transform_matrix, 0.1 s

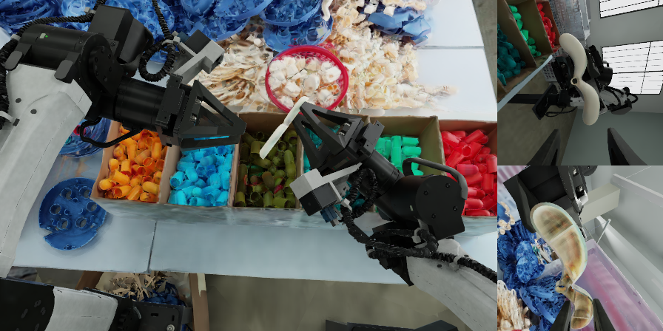R 300 -34 357, 52 80 30, 15 -43 89, 21. L 261 56 376, -12 -96 -24, -17 -22 96, 45. Camera 60 1 777, 36 7 -93, 9 -99 -4
right matrix: -0.841 0.150 0.520 0.300 0.417 -0.434 0.799 -0.034 0.346 0.888 0.302 0.357; gripper: 0.021
left matrix: 0.978 -0.171 -0.123 0.261 -0.160 -0.218 -0.963 0.056 0.137 0.961 -0.240 0.376; gripper: 0.045

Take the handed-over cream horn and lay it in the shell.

right matrix: -0.817 0.140 0.559 0.304 0.448 -0.455 0.769 -0.036 0.362 0.880 0.309 0.355; gripper: 0.017
left matrix: 0.971 -0.188 -0.144 0.260 -0.178 -0.178 -0.968 0.046 0.156 0.966 -0.207 0.384; gripper: 0.046
